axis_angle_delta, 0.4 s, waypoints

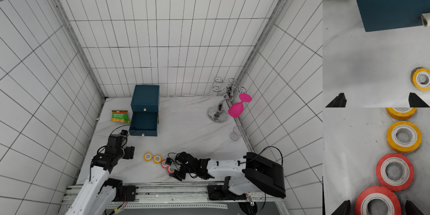R 124 -6 19, 16 64 -75, 97 -26 -1, 70. L 214 263 120, 57 -11 -81, -17 -98 1, 79. Camera -107 55 875, 64 0 -76, -1 -100 -1

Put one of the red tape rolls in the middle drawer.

right position: -0.3 -0.6 0.5; rotation: -0.93 0.35 0.06 2.1; gripper: 1.3
left rotation: 0.00 0.00 -1.00 0.1; gripper: 8.0
